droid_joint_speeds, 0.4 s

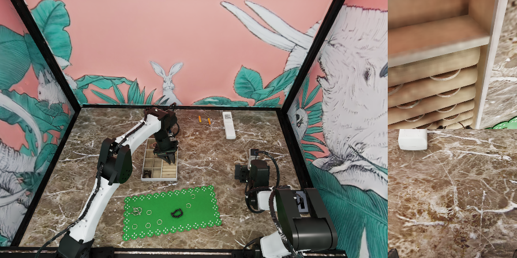R joints 3 86 19 34 8 0, 356 -312 57, 83 -10 -55, -7 -99 8, 91. L joints -32 151 139 -87 22 -22, 384 31 36, -31 -27 -91, -1 -96 29, 18. Camera -111 -60 884, 63 -1 -78, 1 -100 2

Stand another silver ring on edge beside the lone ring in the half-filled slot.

[0.00, 0.00, 0.00, 0.00, 0.00, 0.00, 0.00, 0.00, 0.00, 0.00, 0.00, 0.00, 0.00, 0.66]
